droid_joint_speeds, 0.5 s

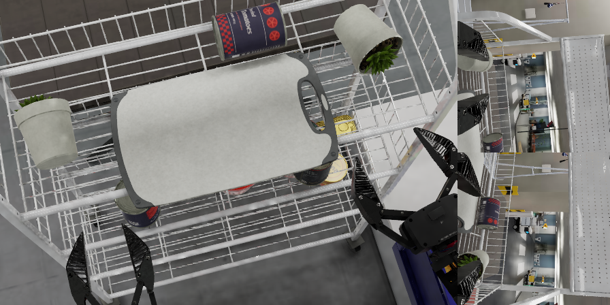R joints 36 -21 6 -111 -12 -19 -1, 422 -222 188, 98 19 2, 19 -98 4, 91. L joints 37 7 -9 -104 -8 -28 11, 395 173 175, 99 -5 11, -5 -100 -8, 51. Camera 153 70 1093, 31 -9 -95, -28 -96 0

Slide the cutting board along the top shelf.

[-0.25, -0.20, 0.06, 0.02, 0.20, 0.33, 0.05, 0.00, -0.25, 0.20, -0.29, 0.37, -0.56, -0.06, 0.48, 0.51]
